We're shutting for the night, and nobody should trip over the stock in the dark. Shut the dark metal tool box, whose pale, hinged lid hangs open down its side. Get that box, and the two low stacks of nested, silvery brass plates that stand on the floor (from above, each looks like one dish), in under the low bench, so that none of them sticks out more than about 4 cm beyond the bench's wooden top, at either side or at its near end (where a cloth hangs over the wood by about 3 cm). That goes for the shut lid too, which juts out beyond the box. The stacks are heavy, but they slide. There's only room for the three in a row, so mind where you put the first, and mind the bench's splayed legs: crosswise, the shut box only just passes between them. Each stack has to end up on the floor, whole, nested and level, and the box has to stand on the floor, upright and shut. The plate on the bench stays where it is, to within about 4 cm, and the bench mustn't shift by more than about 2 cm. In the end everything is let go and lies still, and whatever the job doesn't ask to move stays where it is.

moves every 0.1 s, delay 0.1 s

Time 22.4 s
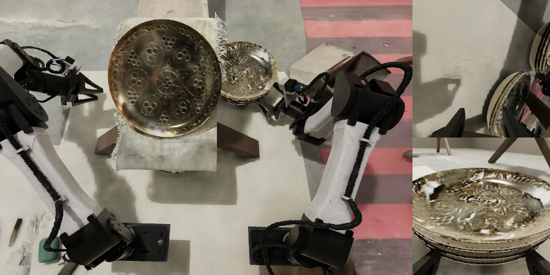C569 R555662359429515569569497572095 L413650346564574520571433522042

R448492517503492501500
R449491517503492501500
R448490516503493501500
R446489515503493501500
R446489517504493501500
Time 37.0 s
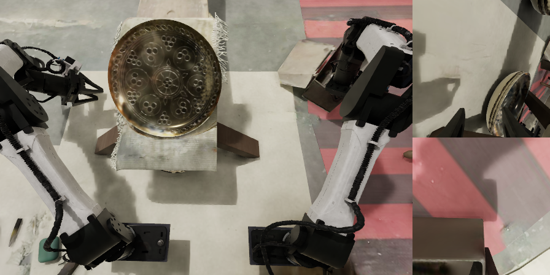C569 R613655346526594481442500418002 L414650346564574520571433522042

R461488540509464511498
R461486542510464511498
R459487543509463511498
R458485543509462511498
R456484542508462512498
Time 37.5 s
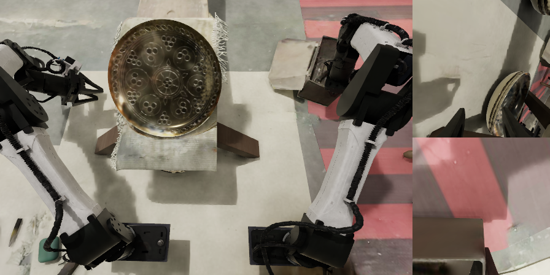C569 R612655351530594487463499407002 L414650346564574520571433522042

R456483541507462512498
R455485539507462512498
R456486538506461512498
R456488536504461512498
R457490532503461512498
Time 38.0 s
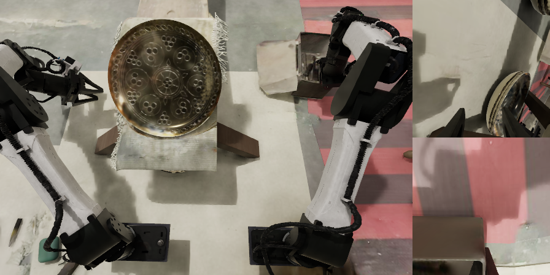C569 R608655358531595497494498400002 L414650346564574520571433522042

R457492529502462512498
R456494524500461512498
R456496520499461511498
R455498517497460511498
R454500513496459511498
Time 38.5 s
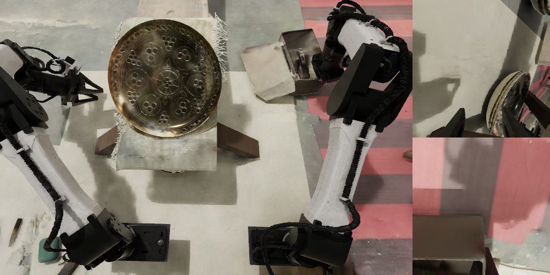C569 R605655364530595505520498402002 L414650346564574520571433522042

R454500509495459512498
R454502505494459512498
R454503502493459512498
R454504499492459511498
R455503496492459511498
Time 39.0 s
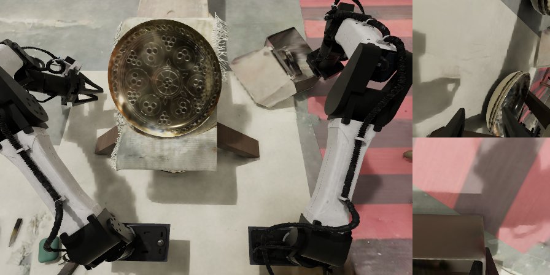C569 R603655369527595513547498412002 L414650346564574520571433522042

R457504493491460510498
R458503490490460510498
R460503487490461510498
R463501485490463510498
R464500485490462509498
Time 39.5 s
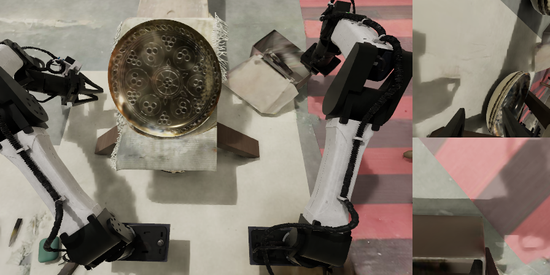C569 R599655373523595520568498427002 L414650346564574520571433522042

R464500486490461509498
R463500487491461509498
R463501489491462509498
R464499490492463509498
R465500491492465508498
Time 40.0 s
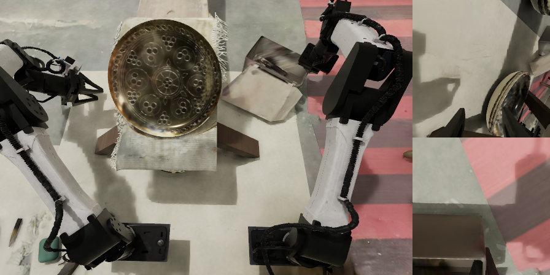C569 R596655375517596523585498448002 L414650346564574520571433522042

R467501492493467508498
R469502493493469507498
R470502493494471507498
R473502491494476506498
R476503489494481506498
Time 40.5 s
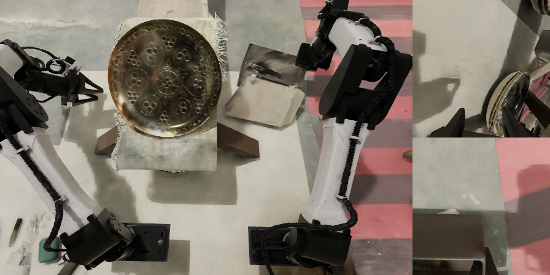C569 R592655378509596526595499470002 L414650346564574520571433522042

R478504488494484506498
R480504488494486506498
R500500500500500500498
hold
hold
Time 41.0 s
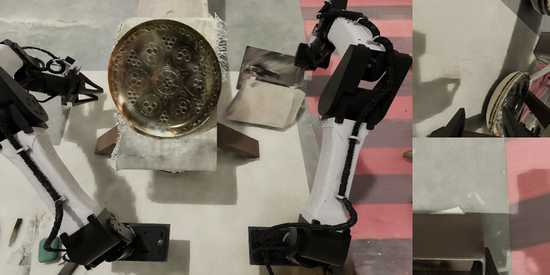C569 R591655378508596526596499473002 L414650346564574520571433522042

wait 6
R499500500
R499500500500500501536
R499499500500500501536
R499485499506499499524
R501470499512498497500
R501444493520498495500
R504407505533499492500
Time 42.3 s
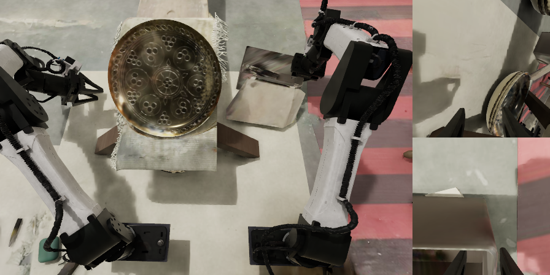C569 R588660369506598517597498475037 L414650346564574520571433522042

R506400508540483493500
R507411504542467495500
R506440493538454491508
R507464482534448485508
R503476481535446477512
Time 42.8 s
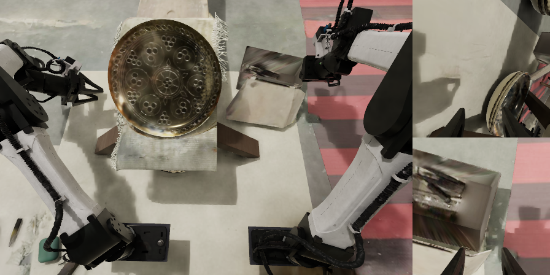C569 R586641357501590544600498503043 L414650346564574520571433522042

R498474485538444472508
R495474489542444467512
R495475490545446463509
R491482486546448461514
R486487482545449459509
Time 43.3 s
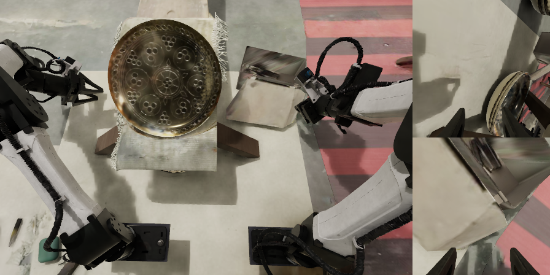C569 R582649338487579561576468557062 L414650346564574520571433522042

R485486486543453460507
R486488489541457462500
R489491493535464466500
R491491494530469469500
R494486499526475473500
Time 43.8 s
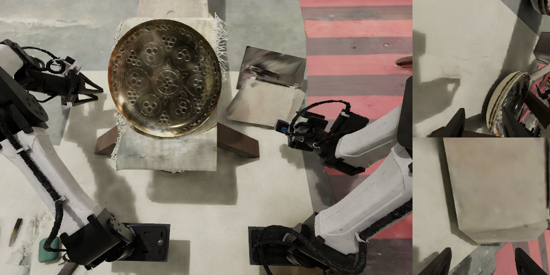C569 R575658325478565573523431568071 L414650346564574520571433522042

R497485500523479476500
R499492502519486483500
R501500504515491490500
R501502505512494495500
R503498508512496497500
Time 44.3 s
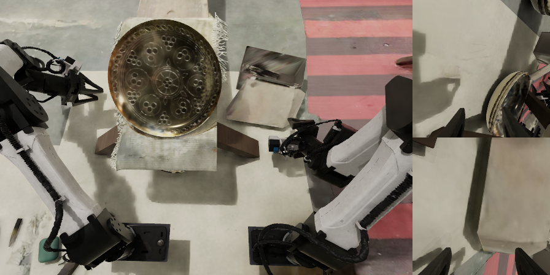C569 R572665321476561575494422562071 L414650346564574520571433522042

R506490513513497497500
R506492510511498498500
R504492505508499499500
R504492503506500500500
R503493501504500500500
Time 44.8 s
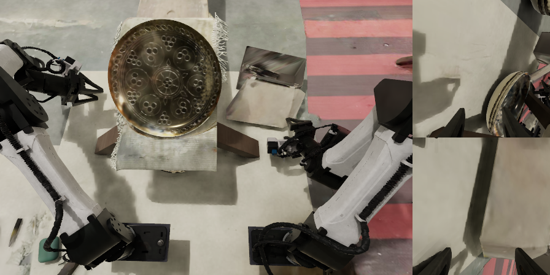C569 R573665324475556579490417555071 L414650346564574520571433522042

R504493501504500500500
R504493501504500500500
R503493501504500500500
R503493501504500500500
R502493501503500500500
R500493501503499500500
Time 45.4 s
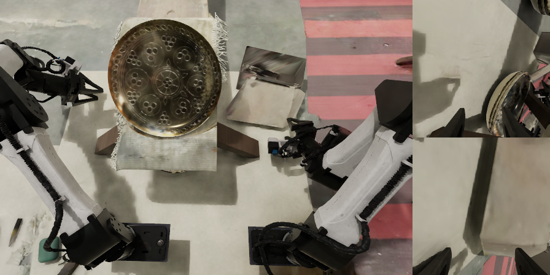C569 R574665324476555580491417555071 L414650346564574520571433522042

R498494501503499501500
R498495501
R498496500
R499498500
hold
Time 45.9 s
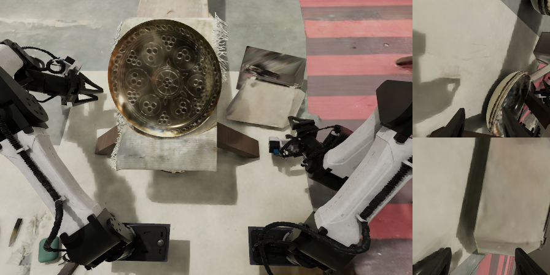C569 R574663325475552582490415551071 L414650346564574520571433522042

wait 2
R500503502
R499506504499501500500
R496506510
R494506515
R493503523
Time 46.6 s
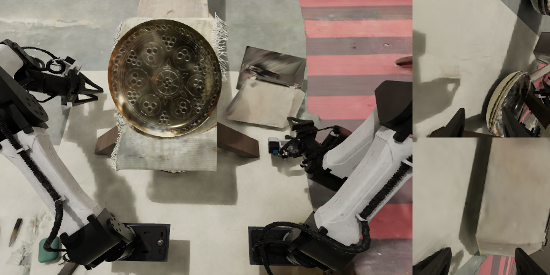C569 R573664325474552581491415552071 L414650346564574520571433522042

R494503527
R495504525498503499500
R495504524497504499500
R496504519496504500500
R496502517496504500500
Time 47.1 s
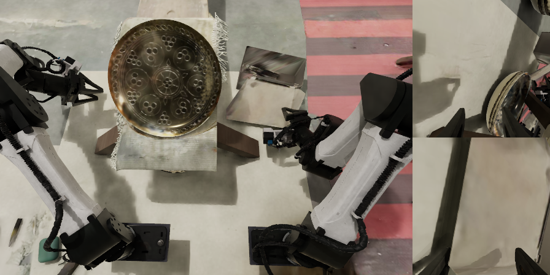C569 R568663334473550582490414550071 L414650346564574520571433522042

R502495512496505501500
R506487509497505502500
R508476504498506503500
R507467500499507504500
R505458497499507506495
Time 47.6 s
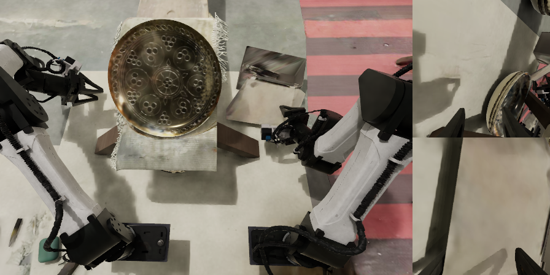C569 R567660333473554580495417555071 L414650346564574520571433522042

R506451498500508508495
R508446502500508512492
R510443506501508515495
R512441513500508520491
R512439518499507524493
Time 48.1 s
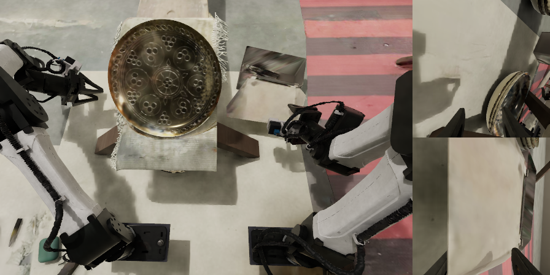C569 R569646329471555578515422561060 L414650346564574520571433522042

R513440525498507526489
R514439531497507527492
R513446534494506530488
R511452534492505533492
R511458536490506535488
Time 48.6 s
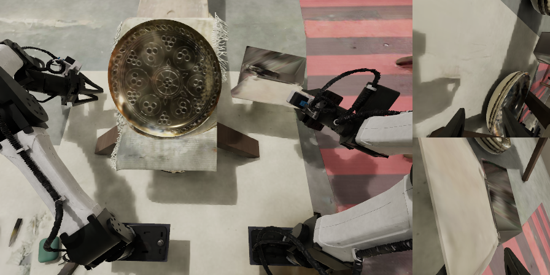C569 R573630337459550576545439565043 L414650346564574520571433522042

R510466536487507537491
R508481536482507538491
R507491535479507539500
R505496534478506539495
R504498532478505540500
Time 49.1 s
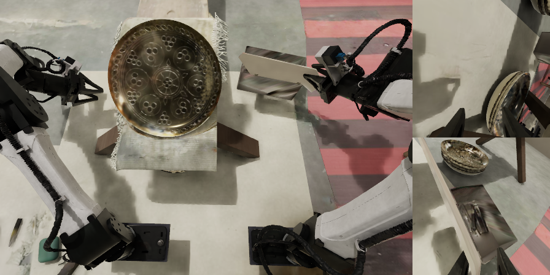C569 R578622353445541573570474567030 L414650346564574520571433522042

R503499530478504540500
R501499529477504540500
R501499527476505538500
R500500527475506537500
R500502527474508535500
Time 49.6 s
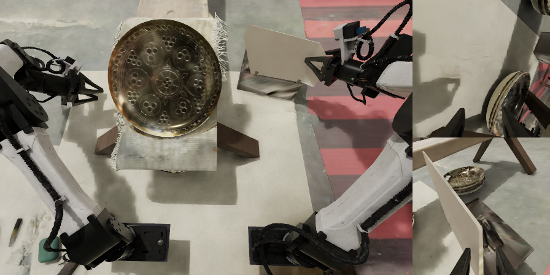C569 R581624365435531569576522561028 L414650346564574520571433522042

R501506528473509533500
R504509530473510530500
R505511532474510528500
R505515532473511525494
R503518530473512523494
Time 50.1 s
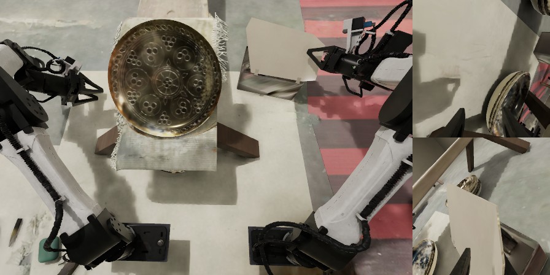C569 R585629374435530570569561539027 L414650346564574520571433522042

R502519527473513519495
R501520525473513516500
R500518521475510512500
R499516518478507509500
R497512514482505506500
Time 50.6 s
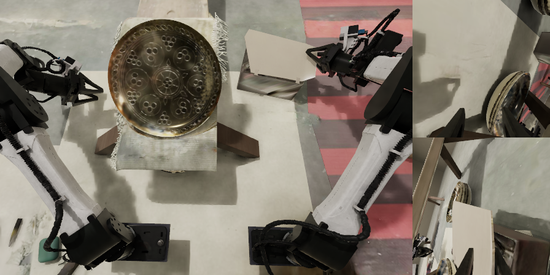C569 R589640381439539569555583502022 L414650346564574520571433522042

R495509511485503504500
R495511509490501502478
R496514508495500501478
R493509507498499501493
R492505506498499503500
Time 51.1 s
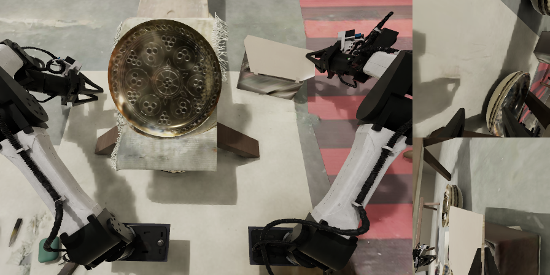C569 R591644383441546566554584491004 L414650346564574520571433522042

R492505505498499503500
R492505505498499503500
R491505505498499502497
R492505505498499502497
R492505505498499503497
R492505505498499503497
R492505505498499502497
R492505505498499503497
R486501502499497504497
R480496498499495505497
R470493498499492508497
R460490497499489510497
